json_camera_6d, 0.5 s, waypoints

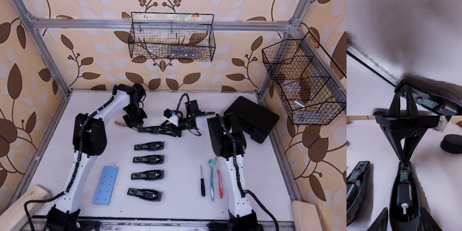R -50 66 1024, -91 21 36, 8 -76 65, 41. L -171 60 1028, 11 65 75, 88 -42 23, 5. Camera 862, 0 -64 -77
{"right": {"position": [-0.050, 0.066, 1.024], "rotation": [-0.415, -0.616, -0.669, 0.081, -0.758, 0.647], "gripper": 0.041}, "left": {"position": [-0.171, 0.060, 1.028], "rotation": [-0.470, -0.632, 0.616, 0.875, -0.423, 0.234], "gripper": 0.005}}

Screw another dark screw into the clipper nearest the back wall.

{"right": {"position": [-0.050, 0.066, 1.023], "rotation": [-0.415, -0.617, -0.669, 0.080, -0.757, 0.648], "gripper": 0.036}, "left": {"position": [-0.170, 0.063, 1.030], "rotation": [0.674, -0.603, 0.427, 0.732, 0.463, -0.500], "gripper": 0.000}}
